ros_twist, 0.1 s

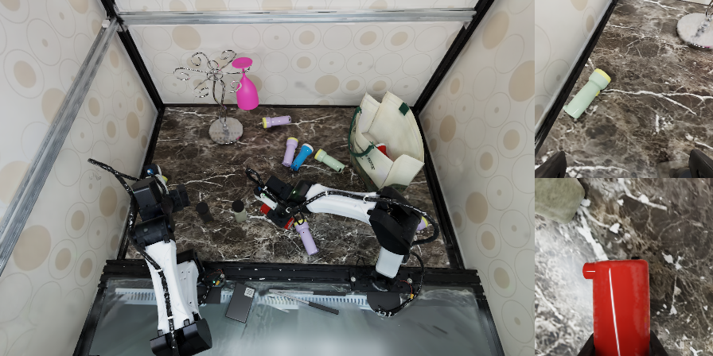R 197 37 60, 16 26 -95, 82 -57 -2, 35. L 206 377 201, 72 23 -65, 30 -95 0, 91. Camera -178 44 985, 49 3 -87, 3 -100 -2

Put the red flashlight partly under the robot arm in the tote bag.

right_twist: {linear: {x: 0.098, y: -0.170, z: 0.148}, angular: {x: 0.02, y: -0.09, z: -0.35}}
right_gripper: {position: 0.000}
left_twist: {linear: {x: 0.000, y: 0.000, z: 0.000}, angular: {x: 0.00, y: 0.00, z: 0.00}}
left_gripper: {position: 0.092}
